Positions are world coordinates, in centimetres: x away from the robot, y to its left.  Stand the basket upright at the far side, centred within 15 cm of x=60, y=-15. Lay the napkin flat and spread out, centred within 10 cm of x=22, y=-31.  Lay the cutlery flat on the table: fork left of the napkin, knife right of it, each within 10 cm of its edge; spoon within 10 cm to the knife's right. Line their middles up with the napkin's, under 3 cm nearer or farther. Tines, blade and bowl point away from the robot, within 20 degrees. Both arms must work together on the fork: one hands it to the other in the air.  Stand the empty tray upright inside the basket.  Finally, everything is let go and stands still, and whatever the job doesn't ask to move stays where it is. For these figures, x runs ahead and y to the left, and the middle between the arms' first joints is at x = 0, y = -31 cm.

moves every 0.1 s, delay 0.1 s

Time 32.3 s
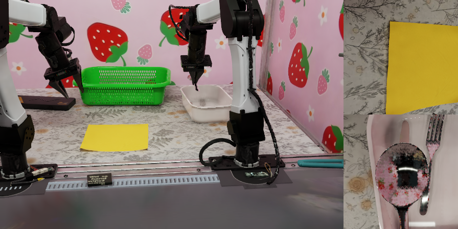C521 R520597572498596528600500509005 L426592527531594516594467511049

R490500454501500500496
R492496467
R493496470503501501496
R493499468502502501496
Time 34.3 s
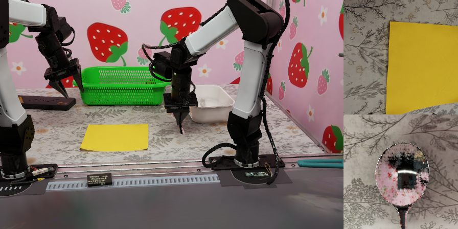C521 R507619529497596527599500513005 L426592527531594516594467511049

R504512502
R504512501
R506514500
R507511499
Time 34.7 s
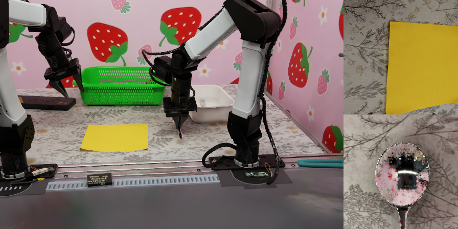C521 R506622530495596528599501513005 L426592527531594516594467511049

R506510499
R506510499
R507513499
R508511498
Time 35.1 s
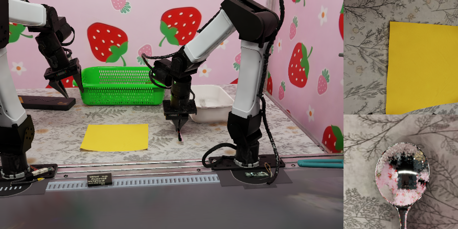C521 R506624530495596529599501513005 L426592527531594516594467511049

R507508499500501498514
R507505499500501498512
R507505499500501498509
R508504498
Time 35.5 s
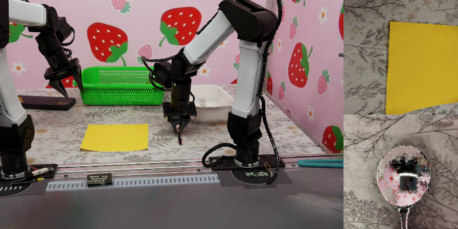C521 R505625530495596529599501513017 L426592527531594516594467511049

R508504498
R508504498
R508504498
R508504498
R508504498
R508504497
R506503498
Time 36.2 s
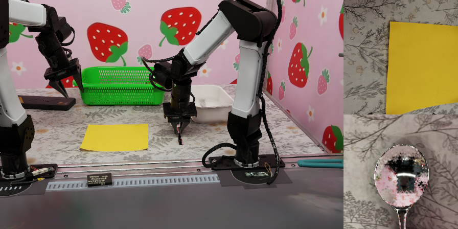C521 R506625530496596529599501513017 L426592527531594516594467511049

R504502499
R504502499
R504502498
R504502498
R504502498
R504502498
R504502498
R504489498
R504476498
R503454498499500500500
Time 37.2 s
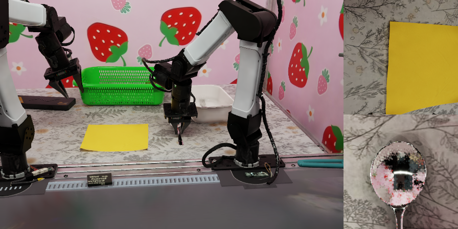C521 R507625530497596529599500513017 L426592527531594516594467511049

R500434501499499502500
R506431513497497503513
R516440521494496502513
R522466526492494501507
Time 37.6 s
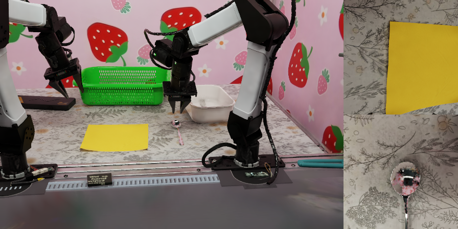C521 R507604537492595532599504510029 L426592527531594516594467511049

R519485526491492500500
R514498527491490501500
R506500518493490502500
R504495523496490504500
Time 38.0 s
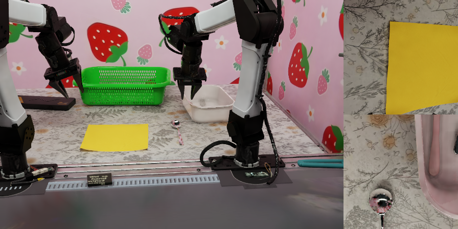C521 R514601546494596526599504510029 L426592527531594516594467511049

R504492528497490505500
R506493537497491505500
R505495527498493504500
R503498525498492504500
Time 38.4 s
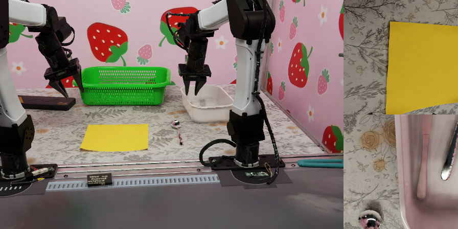C521 R518601557491597523599506513029 L426592527531594516594467511049

R504499528498492505500
R505500538498492506500
R505500528498494505500
R500510516498494505493
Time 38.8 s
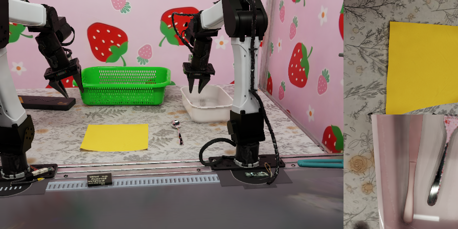C521 R521603568489597521598507516029 L426592527531594516594467511049

R496517508499494505493
R495522508500495505500
R496524508500496504500
R497517508500496504500
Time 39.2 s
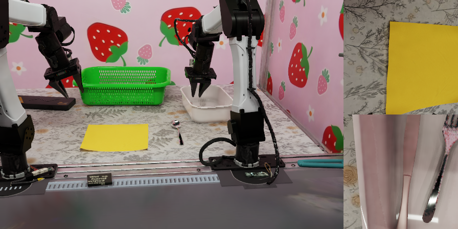C521 R522610570488598519598509518023 L426592527531594516594467511049

R495512507501497504500
R495510505501497504500
R495511502500497504500
R495511502500497504500
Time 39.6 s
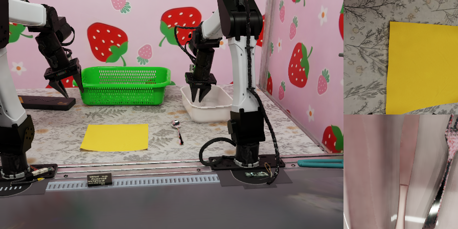C521 R522613572488597519598509519023 L426592527531594516594467511049

R495510501500497504500
R496509501500498504500
R496509501500498504500
R496506502500498504500
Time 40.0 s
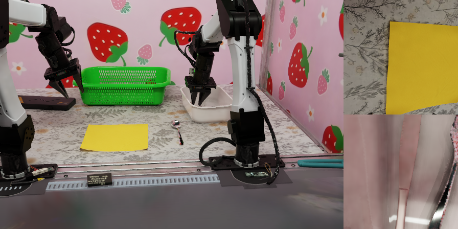C521 R522617572487597519598509519023 L426592527531594516594467511049

R496504502500498504500
R495502501500498504500
R496501500499498503500
R496501500499498503500
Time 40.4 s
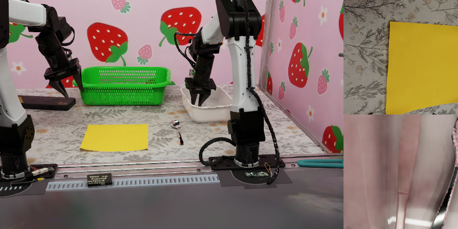C521 R522618572487597520598509519023 L426592527531594516594467511049

R496500500499498503500
R496500500499498503500
R496500500499498503500
R496500500499498503500
R496500500499498503500
R496500500499498503500
R497499500500498503500
R498498501
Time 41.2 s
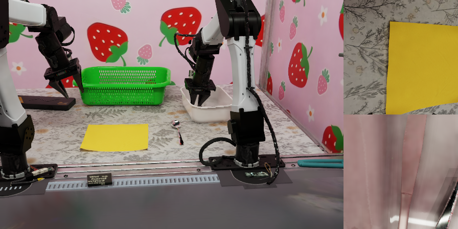C521 R522618572485597519597511520023 L426592527531594516594467511049

R499498501
R499498501
R499498501
R499498501
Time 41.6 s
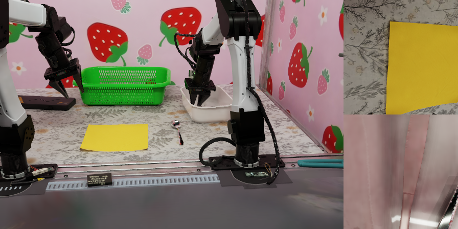C521 R521618572484597518597512521023 L426592527531594516594467511049

R499498501
R500498501
R500498501
R500498501
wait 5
R501503502501499499500
R501508503501498498500
R501513502
R502518501
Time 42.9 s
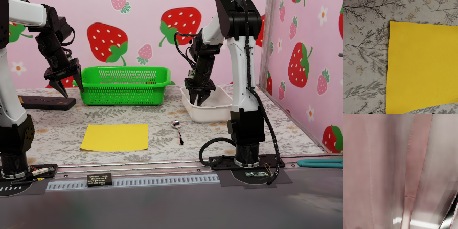C521 R521618573483597520597512523023 L426592527531594516594467511049

R502522498
R502523498
R502520499
R502518500
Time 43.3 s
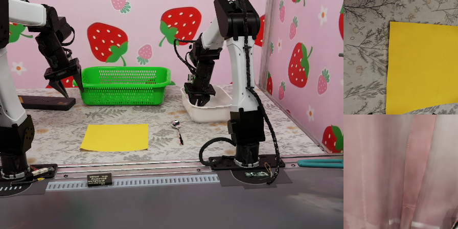C521 R521623572483597519597512523023 L426592527531594516594467511049

R502516500
R502516500
R502519498
R503522497
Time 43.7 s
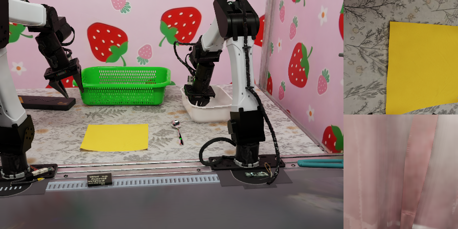C521 R521625573483596521596512524023 L426592527531594516594467511049

R503523496498500498500
R503523495497500497500
R504523494496501497500
R504523492496501497478
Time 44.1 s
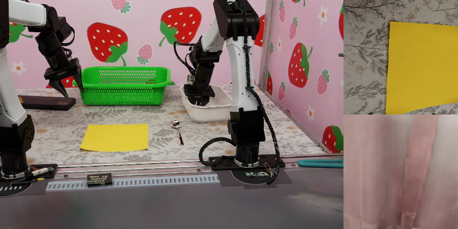C521 R520625574482596523596512524022 L426592527531594516594467511049

R504523492495500497478
R502522490495500498491
R503522490494500497491
R503522489494500497491
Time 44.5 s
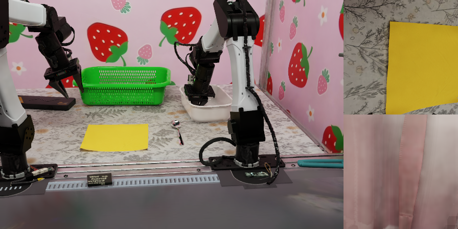C521 R521625575482596524597512523010 L426592527531594516594467511049

R503522490494500497491
R503522489494500497491
R503522489494500497491
R503522489494500497491
R503522489494500497491
R503522489494500497491
R503523489494500497491
R503522489494500497491
R503512492494500497491
R503501494494500497491
R503489496494500497491
R503477498495500497492
R504458499496501498492
R506443497497502498492
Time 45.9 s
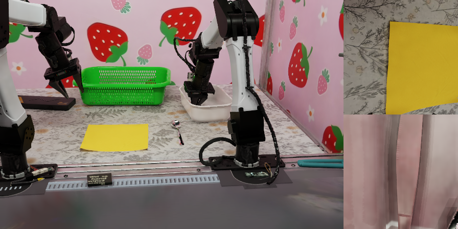C521 R521621576483596521597512523010 L426592527531594516594467511049

R505432488498503498492
R502424479498503498492
R495443465498504498492
R488466456497504498492
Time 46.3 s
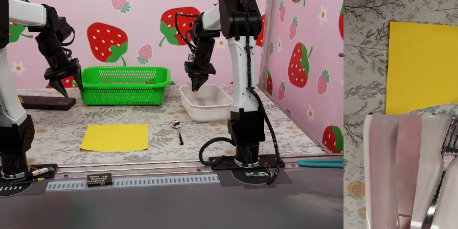C521 R521602576483596522597512522010 L426592527531594516594467511049

R481487447495504498492
R486498458495504498492
R487500463497505498492
R487500465499506498492
